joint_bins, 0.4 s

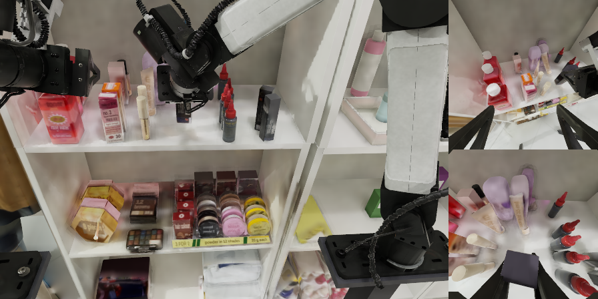R joints 55 108 69 -10 39 37, 353 8 109, 81 5 -59, 6 -100 -1, 30. L joints -33 41 28 -15 -16 -8, 262 198 191, 87 -22 -44, -25 -97 0, 94. Camera -257 2 420, 79 -12 -61, -10 -99 5

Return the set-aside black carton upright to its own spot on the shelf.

111 117 101 216 132 73 68 128 128 128 128 128 128 255
